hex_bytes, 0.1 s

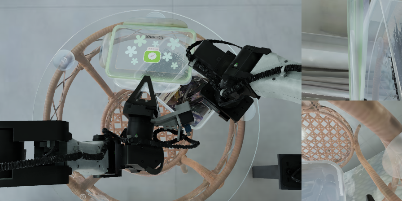R 152 838 148, -7 99 -15, 76 -4 -65, 23. L -13 777 199, 14 6 99, 15 99 -8, 10. Camera 854, -1 98 20, 100 1 0

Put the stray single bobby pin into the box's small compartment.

7FE8017F67FE8107FFC538008008007FE80A7FDFFF
